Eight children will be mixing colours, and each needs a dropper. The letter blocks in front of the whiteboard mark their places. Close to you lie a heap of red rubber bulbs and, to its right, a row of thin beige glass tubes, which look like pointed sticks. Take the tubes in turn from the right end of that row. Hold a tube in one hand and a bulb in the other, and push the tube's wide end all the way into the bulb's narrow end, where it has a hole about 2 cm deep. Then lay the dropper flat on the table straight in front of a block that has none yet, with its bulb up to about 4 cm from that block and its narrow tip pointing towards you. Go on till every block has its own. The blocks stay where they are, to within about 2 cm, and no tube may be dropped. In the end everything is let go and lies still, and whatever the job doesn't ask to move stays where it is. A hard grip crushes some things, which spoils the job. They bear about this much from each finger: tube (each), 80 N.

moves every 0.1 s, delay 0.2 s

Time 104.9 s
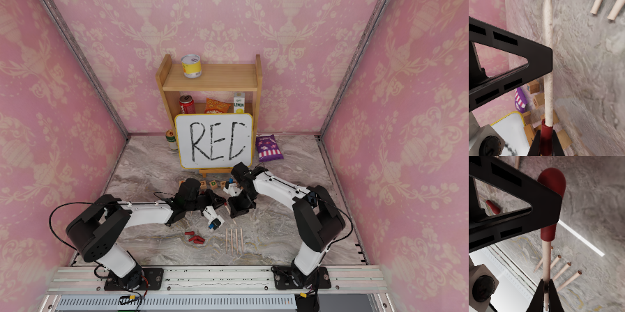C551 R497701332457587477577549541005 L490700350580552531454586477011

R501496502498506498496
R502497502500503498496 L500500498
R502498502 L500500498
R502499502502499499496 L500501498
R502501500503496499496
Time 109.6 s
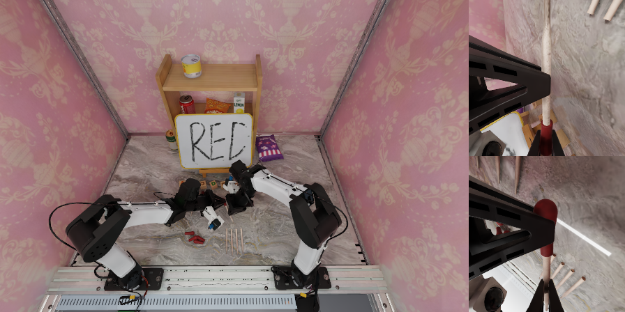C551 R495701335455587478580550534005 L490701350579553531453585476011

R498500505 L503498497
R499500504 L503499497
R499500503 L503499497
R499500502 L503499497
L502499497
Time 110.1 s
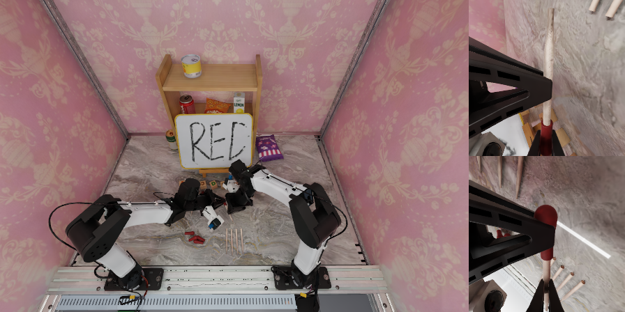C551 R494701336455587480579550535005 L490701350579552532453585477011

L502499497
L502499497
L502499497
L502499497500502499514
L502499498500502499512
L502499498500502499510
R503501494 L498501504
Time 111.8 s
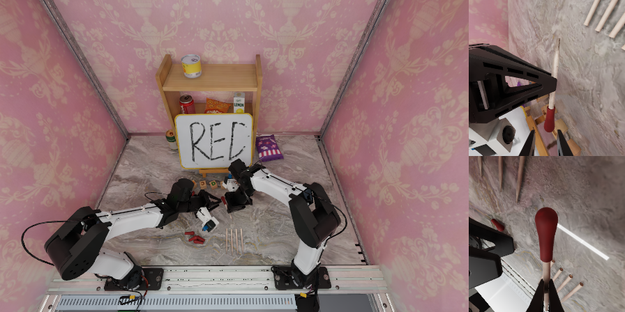C551 R494701337455587481580549536005 L483695345575557533452582469023

R496502503501503499496 L473507487480477514500
R492503506501505498496 L473506488481476514500
R482507513502512494496 L473507488481476514500
R471510519503516491496 L473508486481476514500
R463512525505521489496 L472508485482476514500
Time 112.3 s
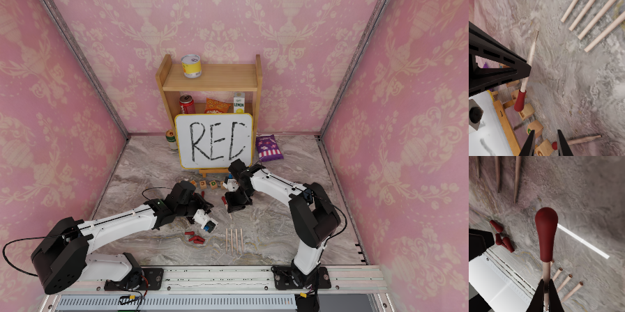C551 R494702338457588482582547532005 L475698340557575534450564441023

R462513530506524489496 L472507484482475514500
R467518531506527488496 L473507484483476514500
R471523531506528488496 L473507484483476514500
R477527527505523490496 L473509483482476515500
R481528523505518493496 L472512482481476516500
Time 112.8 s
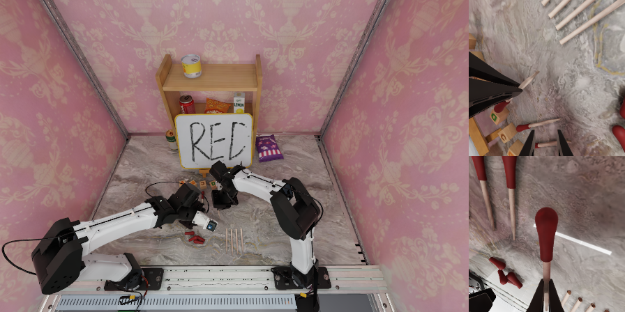C551 R480709345468595494594532513005 L468701334537588529460543419023

R487523519505512497496 L473512482481476516500
R489517515505508499496 L473512482482476516500
R490508512504504501496 L474512481482477516500
R491503508504502501496 L474513481483477516500
R492502507503501501496 L476513482484479515500
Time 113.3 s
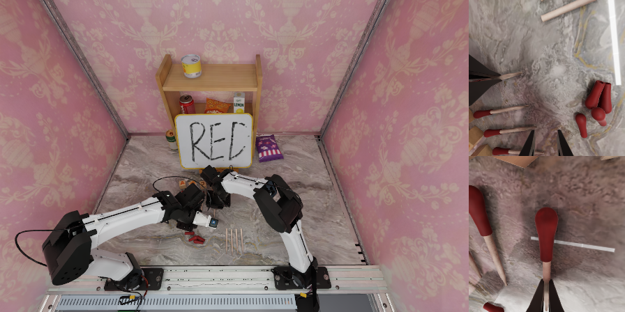C551 R477718350475597500597525500005 L461706329516598515478518404023

R493502507503501500496 L478511484486481513500
R493502506503501500496 L481508487488484511500
R493502506503501500496 L485506489492489508500
R495502505 L488505491495493505500
R496501504 L489505492496495504500
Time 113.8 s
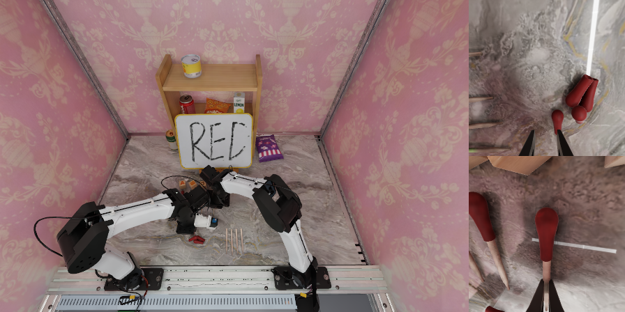C551 R476718350475597501597525499005 L456711324502600502495502400023

R497501503 L488507491497496504500
R497500503 L487508491497497504500
R498500502 L488508492497497503500
L491504494498498503500
L492501496498498502500
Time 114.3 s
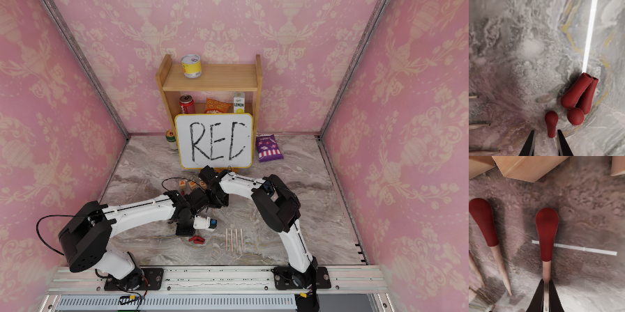C551 R475718352475597503597526499005 L455714323501600501497501400023

R502500498 L493500496498498502500
R502500498 L492500496498498502500
R503500497 L492500495498498503500
R503500497 L492499495498498503500
R503500497 L492499496498498502500
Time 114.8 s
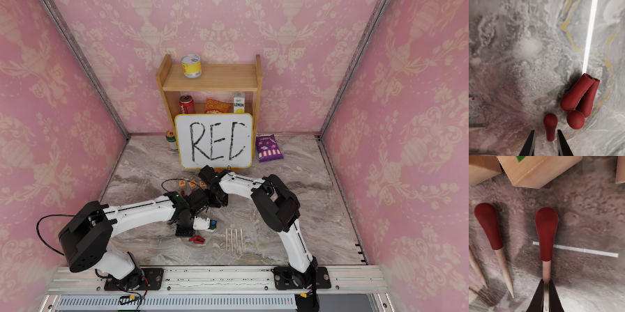C551 R474718352474596504597526499005 L455715323501600501497501400023

R503500497 L493499496498498502500
R502500497 L495499497
R502500498 L498498498
R501500498
hold
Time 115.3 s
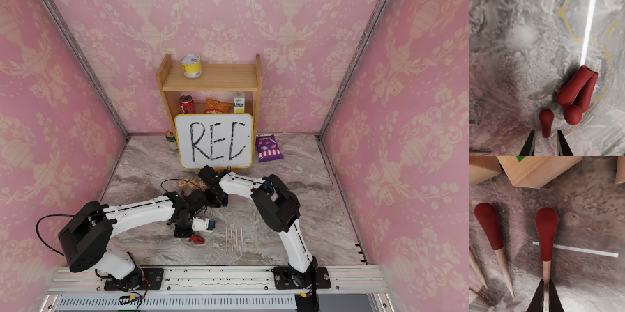C551 R475718352474596504597526499005 L452715322499600499499499400023

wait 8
R501500499500500500507 L500507501
L499514501
L499515501
L499514501
L501513502
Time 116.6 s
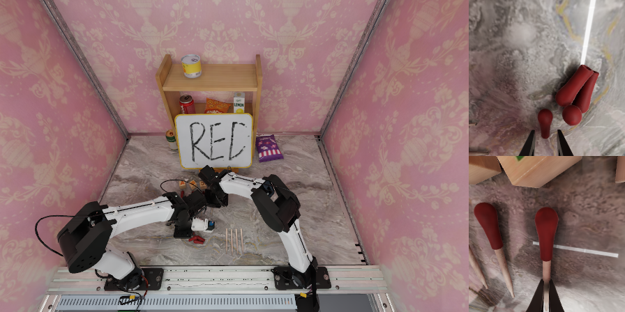C551 R475718352474596504596526499005 L452716321499600499499499400023

L500513501
L499511500
L499509500
R501500499499500500514 L499507500499501501495
R501500499499500500510 L499507500499501501495
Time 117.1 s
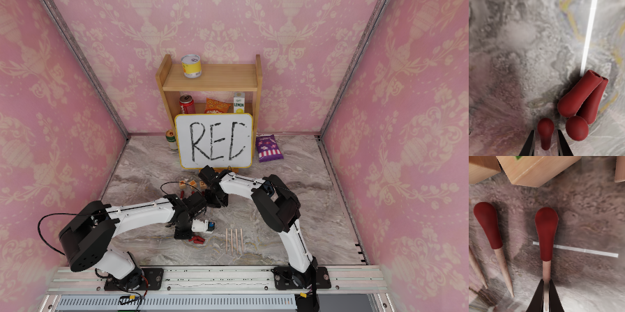C551 R475718352474596504596526499005 L452718322500600500499500400023

R501500499500500500506 L498507499499501502494
L498507499498501502494
L498506499499501502494
L498504499499501501495
L498504499499501501495
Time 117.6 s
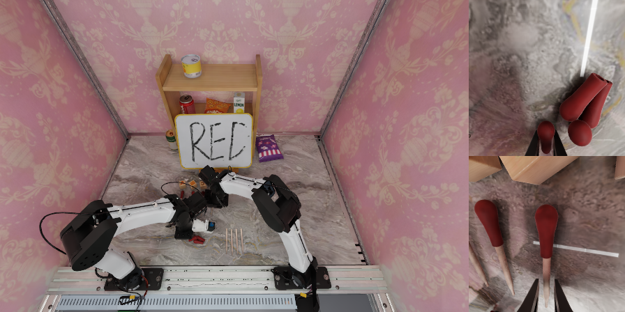C551 R475718352473596504596527499015 L453719322500600500499500400013

L498504499499501501495
L498504499499501501495
L498504499499501501507
L498504498
L498503498
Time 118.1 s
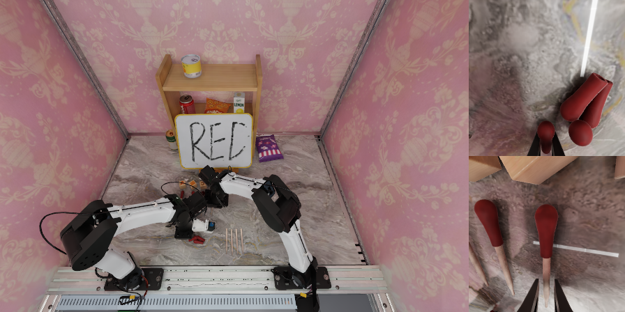C551 R475718352473596504596527499015 L453719322500600500499500400011

L498501498
R502497501 L498493498
R503492501 L498486498
R506483499 L499478499496493498500
R510473497 L501471500494487493500
R517470489500500499500 L504468504494483489500
R521468483502499499500 L505467503494481488500
